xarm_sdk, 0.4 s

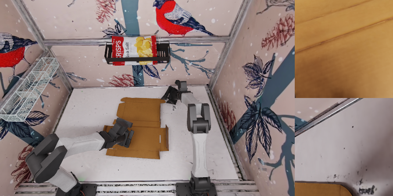R 576 -191 29, 59 49 -65, -8 -76 -64, 53. L 267 78 15, 55 -26 -79, -43 -90 1, 60. Camera -127 -76 887, 65 1 -76, 0 -100 -2
right.set_servo_cartesian([575.6, -191.0, 29.4, -135.3, -24.2, -28.0])
right.set_gripper_position(612)
left.set_servo_cartesian([266.8, 77.9, 15.3, 179.6, -37.5, -25.0])
left.set_gripper_position(689)

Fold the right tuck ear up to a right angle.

right.set_servo_cartesian([577.4, -192.8, 30.2, -135.3, -25.2, -28.4])
right.set_gripper_position(622)
left.set_servo_cartesian([260.4, 82.9, 9.5, 179.8, -35.7, -25.6])
left.set_gripper_position(687)
